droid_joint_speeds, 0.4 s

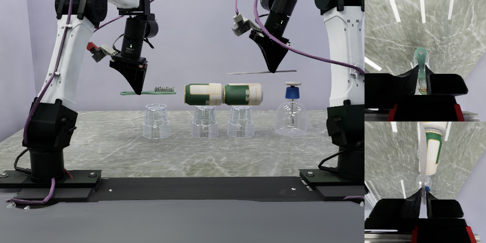R joints 10 105 108 -82 -18 -85, 365 -218 206, 11 33 -94, 98 11 16, 10. L joints -21 118 112 -82 -14 -107, 388 169 141, 10 22 -97, 99 -6 9, 17. Camera -705 46 303, 97 -1 -23, -1 -100 0

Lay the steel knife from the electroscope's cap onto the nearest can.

[-0.05, 0.10, 0.11, -0.03, -0.01, 0.01, 1.00, 0.00, 0.05, 0.04, -0.04, 0.00, -0.08, 0.97]
